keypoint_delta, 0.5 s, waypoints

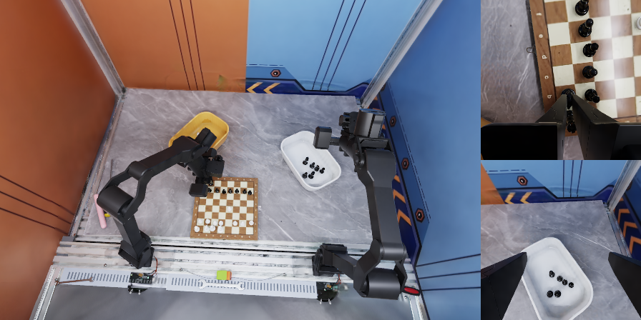R 318 654 445, 6 65 76, 100 1 -8, 86. L -103 892 391, 25 97 -4, -15 0 -99, 4. Camera 940, 1 88 47, 100 -1 0

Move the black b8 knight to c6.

R500500500 L516446450510500543483500530
